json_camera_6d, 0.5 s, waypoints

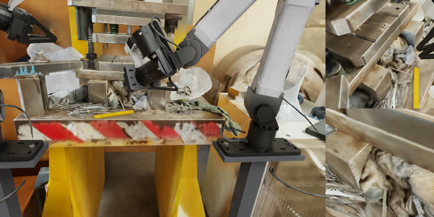R -102 -75 633, -60 14 79, 77 -18 61, 22. L -291 -185 529, 64 15 75, 62 47 -63, 28. Camera 274, 6 -93 -37
{"right": {"position": [-0.102, -0.075, 0.633], "rotation": [-0.227, -0.974, 0.007, 0.770, -0.175, 0.614], "gripper": 0.022}, "left": {"position": [-0.291, -0.185, 0.529], "rotation": [0.448, -0.870, -0.207, 0.619, 0.469, -0.630], "gripper": 0.028}}

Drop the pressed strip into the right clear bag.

{"right": {"position": [-0.099, -0.022, 0.645], "rotation": [-0.227, -0.969, 0.102, 0.807, -0.129, 0.576], "gripper": 0.022}, "left": {"position": [-0.291, -0.185, 0.529], "rotation": [0.448, -0.870, -0.207, 0.619, 0.469, -0.630], "gripper": 0.029}}
